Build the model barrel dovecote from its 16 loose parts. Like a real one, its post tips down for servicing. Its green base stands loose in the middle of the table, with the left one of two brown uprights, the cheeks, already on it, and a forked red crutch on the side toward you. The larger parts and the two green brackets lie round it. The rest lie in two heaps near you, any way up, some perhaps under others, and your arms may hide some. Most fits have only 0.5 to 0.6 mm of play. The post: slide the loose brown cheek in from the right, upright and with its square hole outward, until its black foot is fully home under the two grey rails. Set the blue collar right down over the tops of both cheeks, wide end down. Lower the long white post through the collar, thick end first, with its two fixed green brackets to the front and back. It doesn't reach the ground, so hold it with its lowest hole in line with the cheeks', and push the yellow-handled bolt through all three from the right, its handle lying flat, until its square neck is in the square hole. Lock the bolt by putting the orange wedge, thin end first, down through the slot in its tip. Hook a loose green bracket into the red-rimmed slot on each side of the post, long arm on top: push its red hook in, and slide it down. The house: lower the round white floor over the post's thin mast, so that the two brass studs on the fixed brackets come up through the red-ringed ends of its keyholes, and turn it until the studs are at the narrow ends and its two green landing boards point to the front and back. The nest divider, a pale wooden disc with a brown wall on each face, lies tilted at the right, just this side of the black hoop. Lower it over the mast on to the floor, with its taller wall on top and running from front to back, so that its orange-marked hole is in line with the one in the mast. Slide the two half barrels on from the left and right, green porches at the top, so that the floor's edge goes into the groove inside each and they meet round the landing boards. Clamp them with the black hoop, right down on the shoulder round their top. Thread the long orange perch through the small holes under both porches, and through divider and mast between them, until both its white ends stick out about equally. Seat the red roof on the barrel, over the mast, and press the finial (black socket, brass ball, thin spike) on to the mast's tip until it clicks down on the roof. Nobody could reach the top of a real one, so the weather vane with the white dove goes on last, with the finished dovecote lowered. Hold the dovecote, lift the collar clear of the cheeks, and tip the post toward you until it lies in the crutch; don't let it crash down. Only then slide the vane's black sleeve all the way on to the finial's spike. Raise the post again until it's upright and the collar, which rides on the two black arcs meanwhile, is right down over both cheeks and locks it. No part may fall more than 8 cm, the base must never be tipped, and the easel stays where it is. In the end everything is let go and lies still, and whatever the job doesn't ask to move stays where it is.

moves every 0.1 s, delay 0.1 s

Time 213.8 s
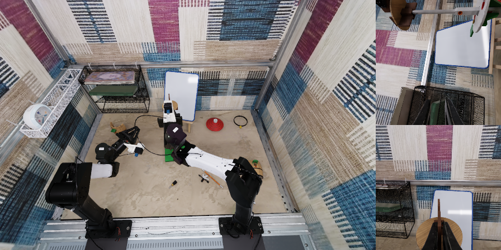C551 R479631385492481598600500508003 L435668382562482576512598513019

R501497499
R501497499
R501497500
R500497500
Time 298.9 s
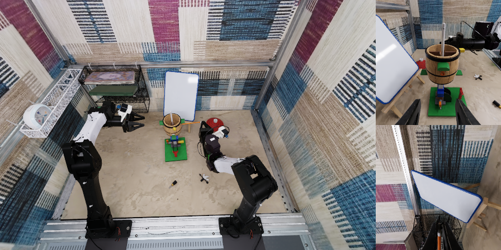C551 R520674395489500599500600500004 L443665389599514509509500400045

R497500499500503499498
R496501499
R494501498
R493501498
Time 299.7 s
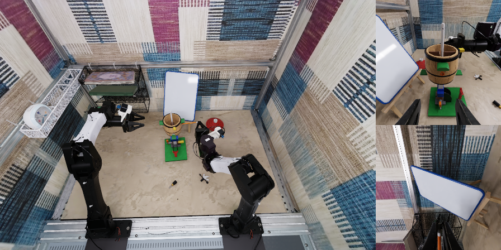C551 R515674395490499600500600501004 L443665389599514509509500400045

R497501499
hold
R502501500
R501501499
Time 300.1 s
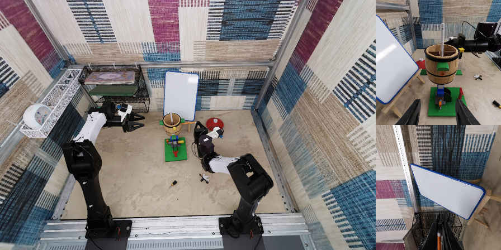C551 R514674394490499600500600501004 L443665389599514509509500400045

R501501499
R501501500
hold
hold
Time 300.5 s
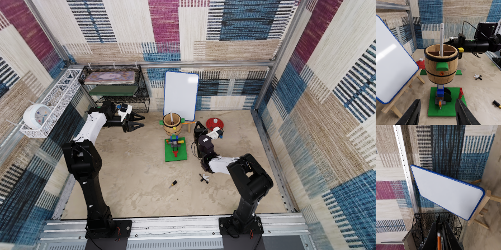C551 R514674394492499600500600501004 L443665389599514509509500400045

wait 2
R492500499
R484500498499501500497
R480500498
R486500498
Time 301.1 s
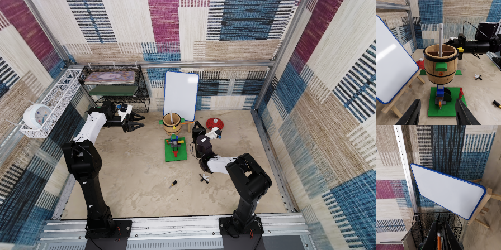C551 R511674394492500600500600500004 L443665389599514509509500400045

R494500499
R497500500
R494500499
R492500499
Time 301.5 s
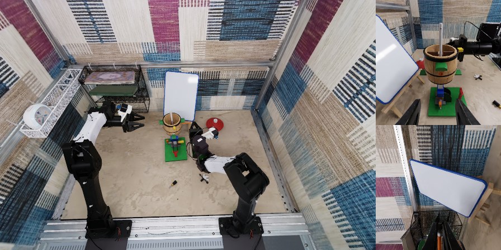C551 R508674394492500600501600500004 L443665389599514509509500400045

R492500499
R493501500
R493500500
R493500499
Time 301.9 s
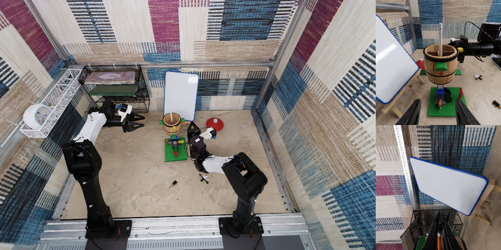C551 R505674394493500600501600500004 L443665389599514509509500400045

R493500499
R493500499499499501497
R495501500
R497501500
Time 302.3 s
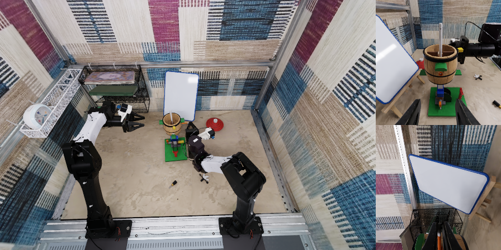C551 R503674393492500600501600500004 L443665389599514509509500400045

R498501500
hold
hold
hold
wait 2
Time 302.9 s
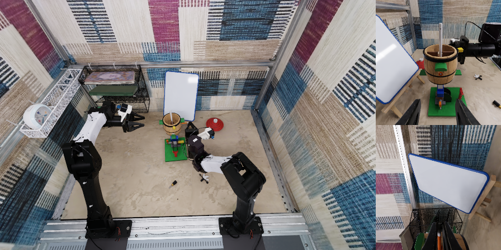C551 R503674393492501600501600500004 L443665389599514509509500400045

hold
hold
R489499499
R480499499499499499497
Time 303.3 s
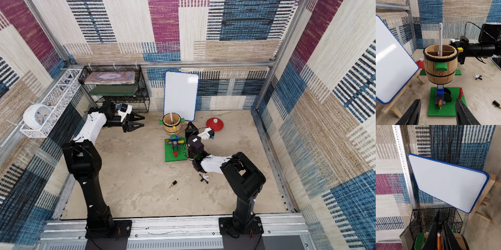C551 R503674393492501600500600499004 L443665389599514509509500400045

R482499499
R490499499
R498499500
R499499501
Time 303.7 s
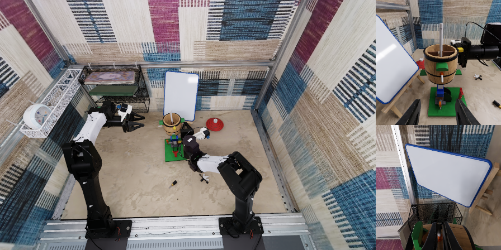C551 R497674393490502599501600498004 L443665389599514509509500400045

R497500500
R493499499
R491499499
R493499499
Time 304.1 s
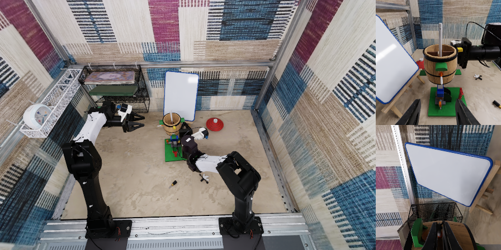C551 R495674393490502600501600498004 L443665389599514509509500400045

R494500499
R492500499
R489499499
R489499499
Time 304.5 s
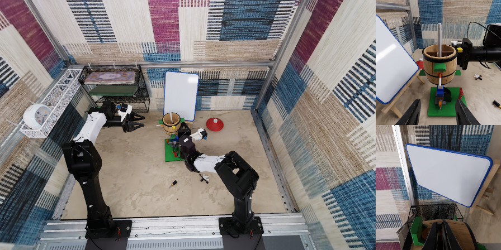C551 R494674393494502600501600498004 L443665389599514509509500400045

R487500499
R485500499501497500498
R483500499501496500498
R481500499501495500498
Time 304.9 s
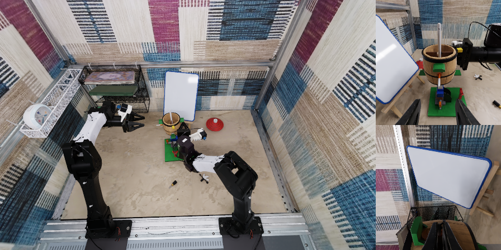C551 R494674393497502600501600498003 L443665389599514509509500400045

R482500499500494500498
R483500499500494500498
R483500499500493500498
R483500499500493500498
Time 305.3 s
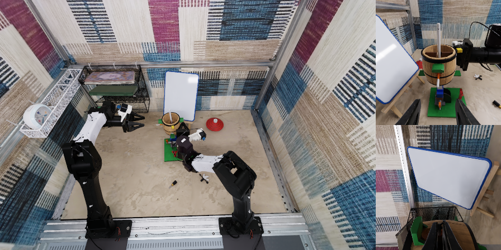C551 R493674393498502600501600498003 L443665389599514509509500400045

R483500499500493500498
R483500499500493500498
R483500499500493500498
R483500499501493500498
R483500499501493500498
R483500499500493500498
R483500499500493500498
R483500499500493500498
R483500499500493500498
R488500499501493501498
R494500499501494501498
R498500499501495501498
R500501499501496501498
R503501499501496501498
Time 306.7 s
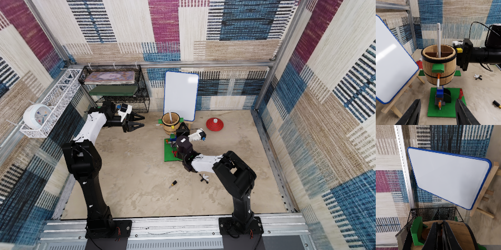C551 R493674393499501600501600499004 L443665389599514509509500400045

R506501499501497501498
R508500499
R510500499
R510500498501499501498
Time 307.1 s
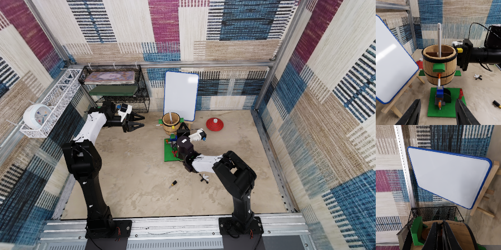C551 R494674392497501600500600499004 L443665389599514509509500400045

R509500498
R508499498
R508499498
R508499498
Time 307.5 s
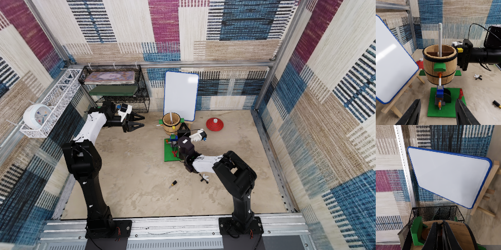C551 R494674392496500600500600500004 L443665389599514509509500400045

R507499498
R506499499
R505499499
R504499500
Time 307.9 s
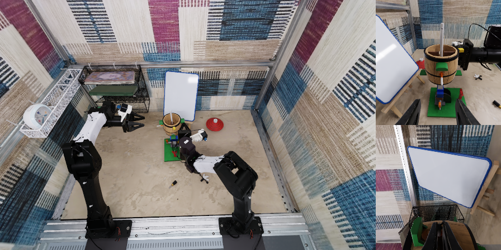C551 R495674392495500600499600500004 L443665389599514509509500400045

R503499500
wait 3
R502499500
R502499500
R503499500
